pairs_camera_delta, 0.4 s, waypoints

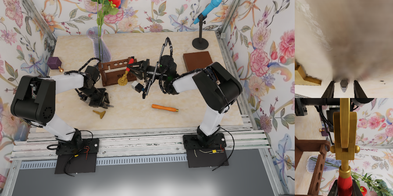R -81 -141 791, -96 -21 16, -4 -48 -88, 18. L -220 36 909, 35 49 80, 21 -87 45, 30. Camera 829, -1 -47 -88

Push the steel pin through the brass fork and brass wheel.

R: position x=+0 y=+0 z=+0 rotation rx=+0.1 ry=+0.2 rz=+0.3 grip=-18 | L: position x=+0 y=+0 z=+0 rotation rx=-0.1 ry=-0.2 rz=+0.1 grip=-30
